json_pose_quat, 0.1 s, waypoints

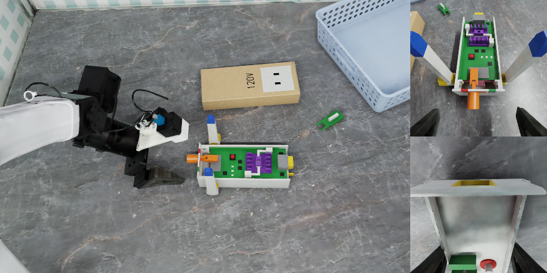R 207 -414 33, -2 2 -100, -18 -98 -1, 72. L 300 132 64, 1 -77 -64, -100 -1 0, 89. Camera -1 5 713, 47 11 -88, 6 -99 -9
{"right": {"position": [0.207, -0.414, 0.033], "rotation": [0.008, -0.996, 0.093, 0.009], "gripper": 0.072}, "left": {"position": [0.300, 0.132, 0.064], "rotation": [0.299, 0.642, -0.637, 0.305], "gripper": 0.089}}

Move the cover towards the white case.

{"right": {"position": [0.223, -0.398, 0.043], "rotation": [0.003, -1.000, -0.028, -0.003], "gripper": 0.062}, "left": {"position": [0.300, 0.131, 0.064], "rotation": [0.297, 0.643, -0.637, 0.304], "gripper": 0.090}}
